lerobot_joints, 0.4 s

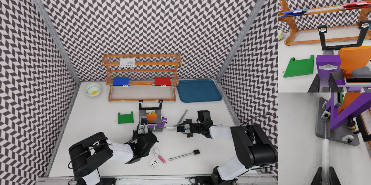R joints 6 93 31 8 -47 -82, 297 -152 36, 32 76 -56, 87 -1 49, 14. L joints -62 97 33 36 -60 -18, 295 64 106, 97 2 -25, 0 -99 -11, 16. Camera -104 64 875, 64 1 -77, -1 -100 -2
{"right_j1.pos": 5.7, "right_j2.pos": 92.6, "right_j3.pos": 30.6, "right_j4.pos": 7.7, "right_j5.pos": -46.8, "right_j6.pos": -82.1, "right_grip.pos": 14, "left_j1.pos": -62.1, "left_j2.pos": 96.9, "left_j3.pos": 32.8, "left_j4.pos": 36.1, "left_j5.pos": -60.4, "left_j6.pos": -18.2, "left_grip.pos": 17}

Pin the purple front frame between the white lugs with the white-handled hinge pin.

{"right_j1.pos": 5.7, "right_j2.pos": 92.6, "right_j3.pos": 30.6, "right_j4.pos": 7.7, "right_j5.pos": -46.8, "right_j6.pos": -82.1, "right_grip.pos": 0, "left_j1.pos": -61.4, "left_j2.pos": 96.9, "left_j3.pos": 30.6, "left_j4.pos": 39.9, "left_j5.pos": -58.3, "left_j6.pos": -20.8, "left_grip.pos": 0}
